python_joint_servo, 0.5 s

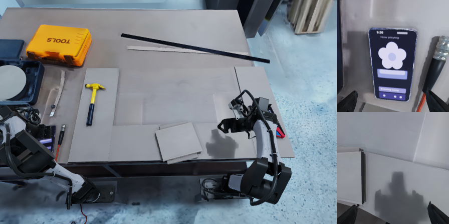R joints -20 79 59 -58 -26 -27, 276 -330 140, 34 36 -87, 23 -93 -29, 91. L joints 46 106 76 -49 0 38, 266 588 75, 14 15 -98, 16 -98 -13, 91. Camera -88 -24 985, 46 -3 -89, -3 -100 1
right.servo_j([-0.348, 1.376, 1.026, -1.009, -0.459, -0.473])
right.gripper.move(0.091)
left.servo_j([0.803, 1.846, 1.329, -0.852, 0.005, 0.657])
left.gripper.move(0.091)

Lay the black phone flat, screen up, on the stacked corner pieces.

right.gripper.move(0.092)
left.servo_j([0.800, 1.872, 1.269, -0.788, 0.004, 0.662])
left.gripper.move(0.092)
